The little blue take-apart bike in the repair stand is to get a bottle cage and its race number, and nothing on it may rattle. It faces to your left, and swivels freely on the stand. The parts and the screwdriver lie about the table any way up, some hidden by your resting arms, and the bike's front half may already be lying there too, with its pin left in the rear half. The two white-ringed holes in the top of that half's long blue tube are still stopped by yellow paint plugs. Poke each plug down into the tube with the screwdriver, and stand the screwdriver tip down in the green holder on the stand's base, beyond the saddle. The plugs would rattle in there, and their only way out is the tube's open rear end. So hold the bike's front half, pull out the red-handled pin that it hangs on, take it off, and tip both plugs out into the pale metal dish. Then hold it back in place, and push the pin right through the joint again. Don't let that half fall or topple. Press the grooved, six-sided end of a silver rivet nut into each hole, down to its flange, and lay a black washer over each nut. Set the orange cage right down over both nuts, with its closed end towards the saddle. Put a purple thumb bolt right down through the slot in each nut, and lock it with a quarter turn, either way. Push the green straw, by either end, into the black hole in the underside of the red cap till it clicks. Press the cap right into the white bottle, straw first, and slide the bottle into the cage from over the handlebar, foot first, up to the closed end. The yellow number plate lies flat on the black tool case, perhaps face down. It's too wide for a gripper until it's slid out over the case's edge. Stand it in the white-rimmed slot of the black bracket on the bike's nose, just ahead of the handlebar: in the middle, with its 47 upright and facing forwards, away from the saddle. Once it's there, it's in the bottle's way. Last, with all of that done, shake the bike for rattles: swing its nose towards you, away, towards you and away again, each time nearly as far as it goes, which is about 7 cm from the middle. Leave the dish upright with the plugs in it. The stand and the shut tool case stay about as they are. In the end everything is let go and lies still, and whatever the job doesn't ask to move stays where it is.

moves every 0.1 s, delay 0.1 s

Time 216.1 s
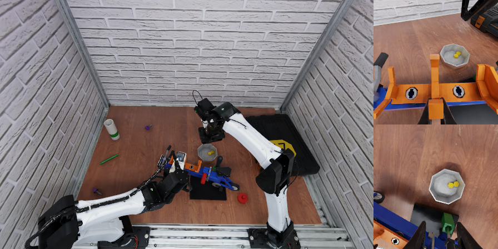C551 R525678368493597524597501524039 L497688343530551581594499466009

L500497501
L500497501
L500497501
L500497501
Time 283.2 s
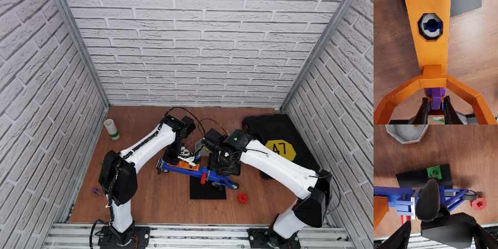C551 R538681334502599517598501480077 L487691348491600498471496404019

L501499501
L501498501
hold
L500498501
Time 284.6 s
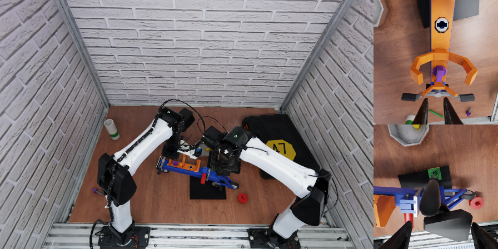C551 R537676335503598519598501479074 L486679349496600503481502402019

R487451517516496497482 L466486489501463496500
R489469532512490496479 L466496491500462497500
R491484546509486495487 L466502493499462497500
R496501553504482496485 L465507496499461497500
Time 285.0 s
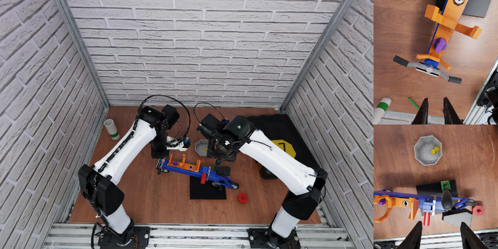C551 R531662345501595533599504485043 L472674346498600505522505402019

R497509558501480497491 L465509498500461497500
R494516555499479501487 L464512499500461497500
R488521552498478505491 L464513499500462497500
R486529545496479507486 L463515500501462498504
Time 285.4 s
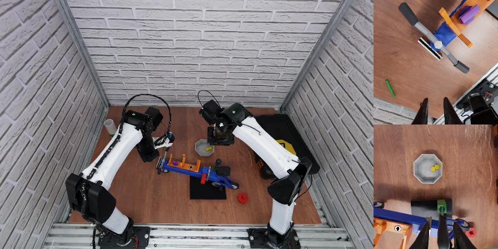C551 R535670363502595530600498498026 L459677344497600502558503418019

R483534541495480508490 L464517500501462498500
R480541534494482508495 L463519499501463498500
R478545528493483508500 L463519499502463499500
R478548518492483506500 L463520498502463499500
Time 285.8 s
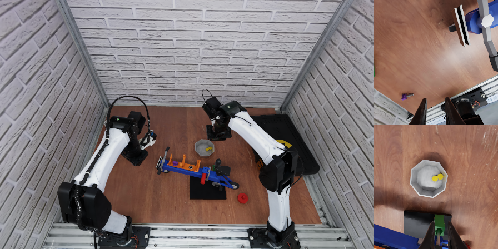C551 R534685375496598520599502512016 L445683342497600500585502447022

R479552511491482503500 L463520497503463499500
R480556503491480499500 L462520497503463500500
R481558499490478495500 L463520496504463500500
R484538497493483497500 L463520497504463500500
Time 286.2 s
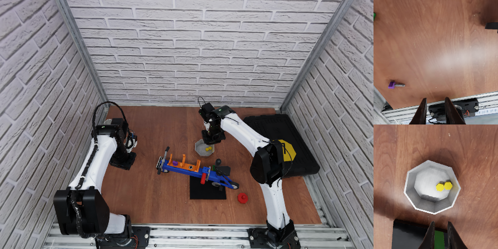C551 R532701377497599511597500524016 L434689339497600499597502478022

R487518498497489500500 L463520496504463501500
R486497500501493504500 L462520496505463501500
R486489501503495505500 L463520495505464501500
R487489499502496505500 L462519494505464502500
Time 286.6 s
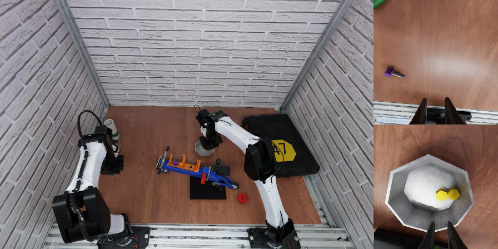C551 R532711377500600505595498533016 L421696334497600500598503521022

R487489498502496505500 L462518495505464502500
R489489498501497504500 L461518494505463502500
R492489499501498503500 L461519492505463503500
R495489501502499503500 L461520491505463503500
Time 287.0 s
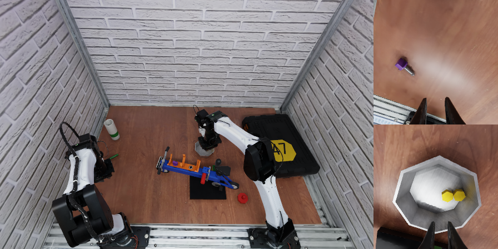C551 R529711377499600505594500535016 L410701331496600502585502552022

R499492502 L461522490504464502500
R500495501 L459522490504463502500
R501498500 L459524489503463502500
R502501499 L472518493502474501500
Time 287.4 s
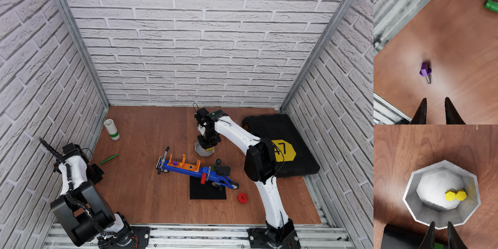C551 R528708377496600506593501536016 L397707326493600504555500583022

R502502500 L484512498501485501500
R502502499 L492506502501494501500
R502502499 L496506501500497501500
R502502499 L498506500
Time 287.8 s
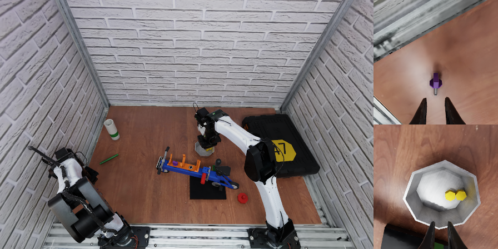C551 R528708377496600506593501536016 L393709325491599506545499589022

R502501499 L498506499
L498504499
L499504500
L500502500
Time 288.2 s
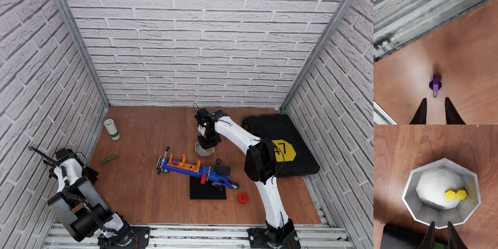C551 R528708377497600506593501536016 L393710325492600505544499590022

hold
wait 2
R500507500 L499509500499502501500
R500514500 L498518502498504501500
R500523500 L497522502498505501500
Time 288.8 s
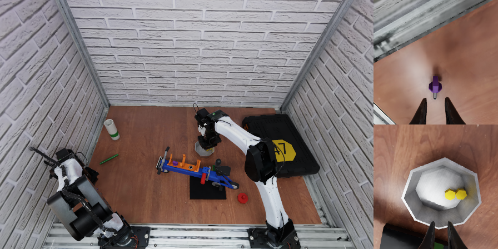C551 R529710376497600505593501536016 L394713325492600504544499590022

R499529501 L495520503499505502500
R499524500 L493515504500504503500
R499517498 L493513504501503504500
R500507496 L494508503500502503500
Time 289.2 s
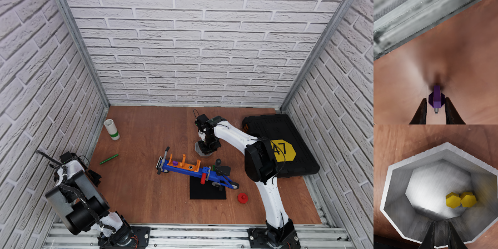C551 R530718375497600505593501536016 L393719325493600503546500589022

R502501492 L496504502500502503500
R504501488 L496500502500502502478
R504502486 L497499501500502502478
R504503484 L498499501499502501492
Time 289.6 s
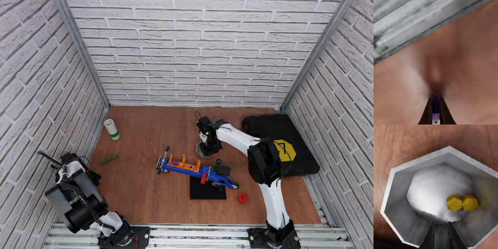C551 R531718372496600508593501536016 L392720326492600504546500589008

R503504483 L498499501499502501493
R502505487 L498499501500502501493
R500505491 L498499500
R498495497497501498500
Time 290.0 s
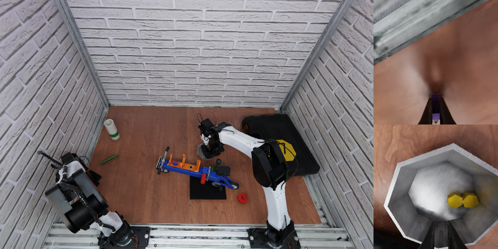C551 R532717369495600509593501537016 L392720326491600504547501588008

R497486500497501498500
R496484502497501498500
R497485501
R500492496496501498500
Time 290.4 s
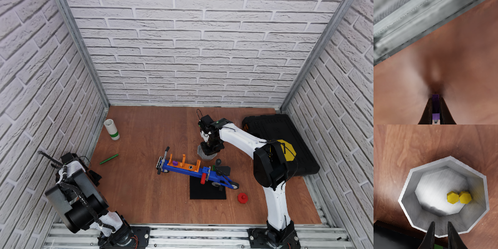C551 R531711371494599510593502537016 L392720326491600504548501588008

R501495494495501497500
R500495496496501498500
R499494498497501498500
R499496498497501498500
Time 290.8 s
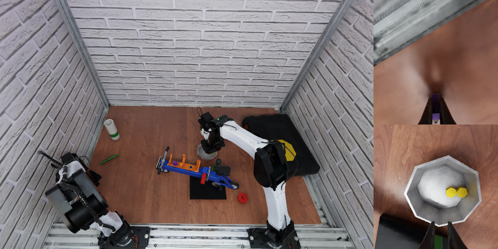C551 R531707371495600508593502537016 L392720326491600504548501588008

R499497498497501498500
R499497499498501498500
R498498499
R498501498497501499500
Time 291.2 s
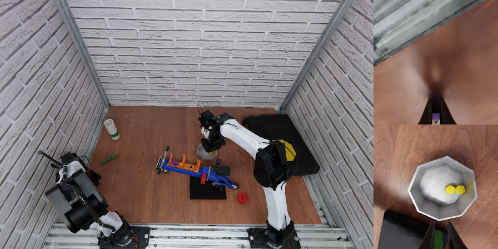C551 R532704371495600508593502537016 L392720326491600504548501588008

R498503499
R498505499
R498506499
R498506500
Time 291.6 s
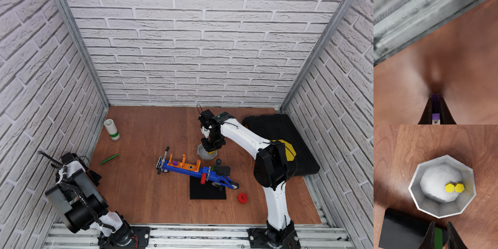C551 R532703370495600508593501537016 L392720326491600504548501588008

R498505500
R498506500
R498507500
R499508498
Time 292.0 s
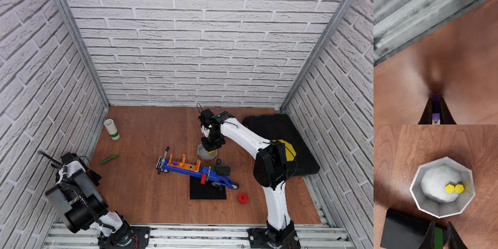C551 R531703371496600507593502536016 L392720326491600504548501588008

R499505498
R499501499
hold
hold
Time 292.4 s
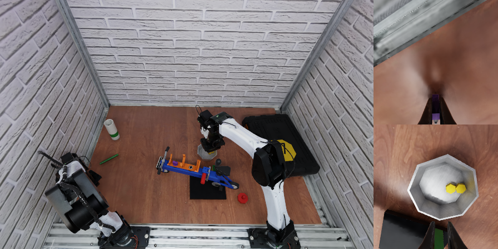C551 R531705370497600506593501536016 L392720326491600504548501588008

hold
R495494506502504502500 L503492499
R490488511504508504500 L507485498
R483476517506514509500 L513473498
R480468519507518512500 L520464498500501499492
R484459512508517510505 L528468515503505501492
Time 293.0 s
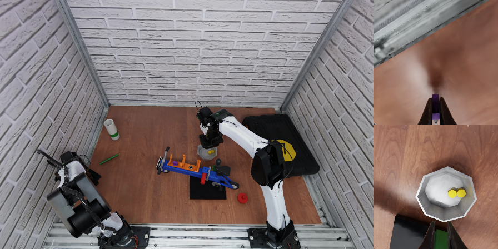C551 R527698375490599513596506526016 L393714327487599506549501587008

R489453504509515506505 L534477530506509502492
R494452491511512501500 L538487542508511503492
R497446484513511497500 L535491547510511504492
R498456472511512494500 L533488550512510506492
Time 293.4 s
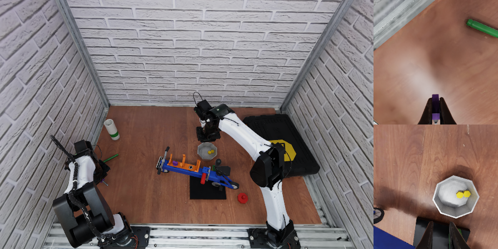C551 R521688374489597521598508516020 L405708338485598514562498578008

R497464465508513493500 L532485553514510506492
R503477474506511495500 L535482551514510506492
R508486488504509496500 L538481549514511505492
R513488501504507498500 L541480544513511505492
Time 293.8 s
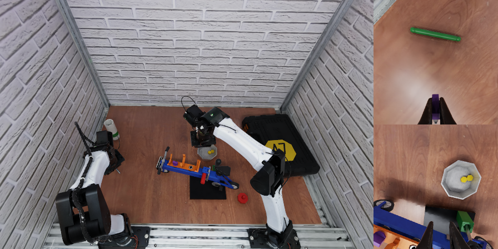C551 R516681364495597525599503510021 L418703353481594530574493567008

R515489505504505499500 L543479541513511505492
R512488506504504499500 L544476537513512505492
R511488506505503500500 L544474535513512505492
R510489505504502500500 L545470531514512506492
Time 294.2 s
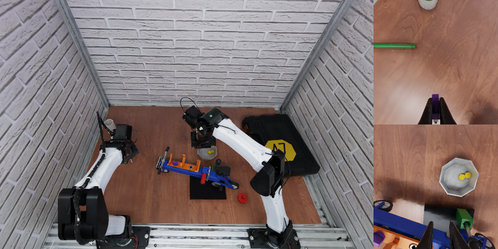C551 R518681364498597526600501507021 L434696364482587545585490552008

R506490503503501501500 L545468528515512506492
R502495502 L546465523516512506492
R499502501 L545461520518512506492
R498504500 L546456516520512505492
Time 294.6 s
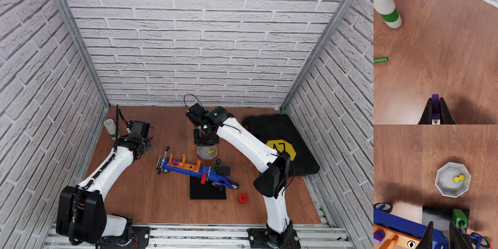C551 R520677365497596529600501506021 L450688371486579559593490536008

R498504500 L546451514522512504492
R498504501 L546448509523512504492
R498503501 L546447505524512503492
R498503500 L546448499524511503492
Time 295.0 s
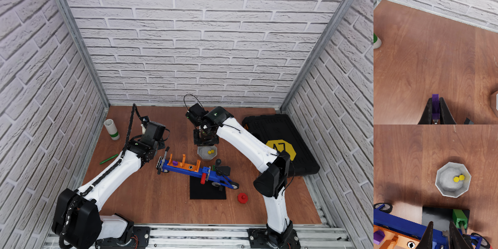C551 R520678365497596529600501506021 L464678372492568573597489521008

R499503500 L546448496524511502492
R499503500 L545454489524511502492
R499503500 L544459484523511501492
R499502500 L543467475523510501492
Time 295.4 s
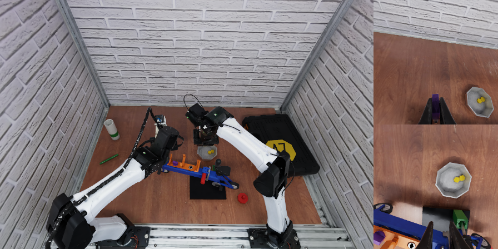C551 R520678365497596529600502506021 L481663369503549587599488503008

R499502500 L542472470522510500492
R499502500 L538485464521509500492
R499502499 L533494461520509501492
R499502500 L525508459517507502492
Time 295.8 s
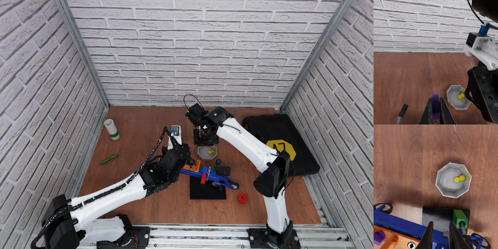C551 R520678365497596529600502506021 L497659354518529594598491484008

R499502500 L519516460514506502492
R499502500 L514520468512505501492
L512522474510504500492
L509519490508502498492
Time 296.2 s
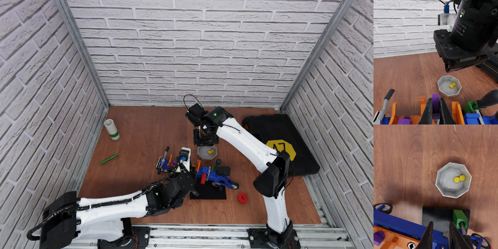C551 R520678365497596529600501506021 L503668342525520595597499475008

L509520500506501498492
L508519510504500497492
L507518514503500497492
L505510511502501496492
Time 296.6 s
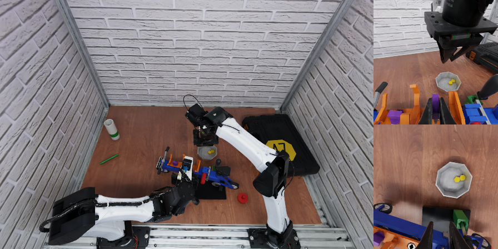C551 R520678365497596529600501506021 L505676343524517596597501476008

L506504505502503497492
L506499501501504497492
L506501500501504499492
L505504500500504500492
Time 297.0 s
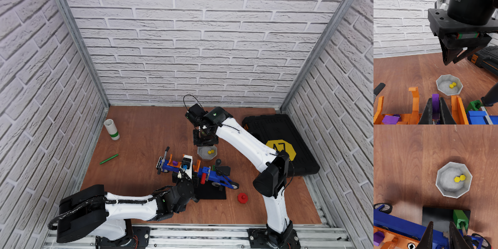C551 R520678365497596528600501506021 L505676344524514596597498476008

L504505500500503501492
L503505500
L503504500
L501502500
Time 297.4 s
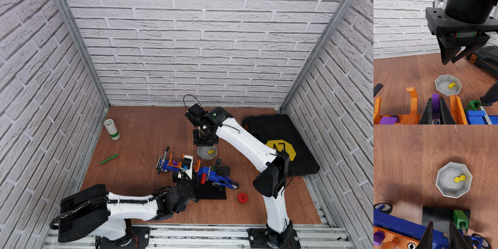C551 R520678365497596529600502506021 L506677344526514596597499474008

hold
hold
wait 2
R501497493498501499500 L499502500
R502495488497502499500 L499503500
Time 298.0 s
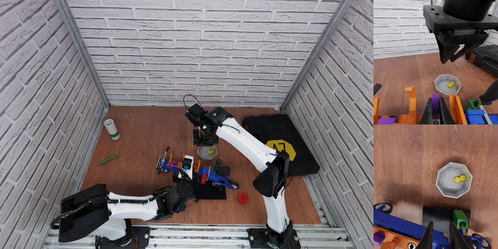C551 R520678365497596529600501506021 L506677344526515595597499474009

R502494485496502499500 L499504500
R503496487496503500500 L500503500
R501496486496503500500
R500496486496502500500
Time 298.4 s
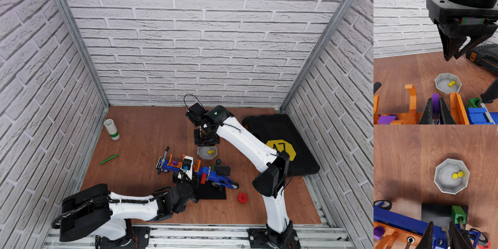C551 R521677363498597526600501505021 L506678344526515595597499474009

R499495486497502500500
R499496486497502500500
R500497485496503500500
R500497487497503500500
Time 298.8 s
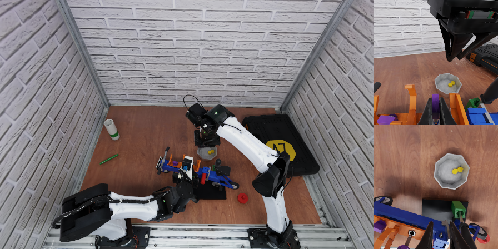C551 R521675360499597523600501504021 L506678344526515595597499474009

R499497490498502500500
R499498492
R499498494
R499499495
